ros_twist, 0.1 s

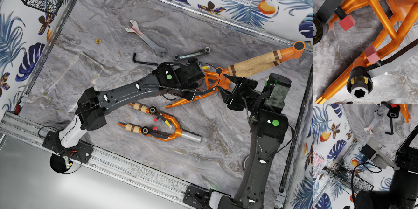R 363 -172 325, 43 71 -56, -84 9 -53, 40. L 355 -79 141, 22 -32 -92, -8 -95 31, 28. Camera 15 -73 1181, 23 8 -97, 35 -94 0

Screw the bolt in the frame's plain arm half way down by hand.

right_twist: {linear: {x: 0.000, y: 0.000, z: 0.000}, angular: {x: 0.00, y: 0.00, z: 0.00}}
right_gripper: {position: 0.040}
left_twist: {linear: {x: 0.001, y: 0.002, z: -0.005}, angular: {x: -0.34, y: 0.52, z: 1.29}}
left_gripper: {position: 0.028}
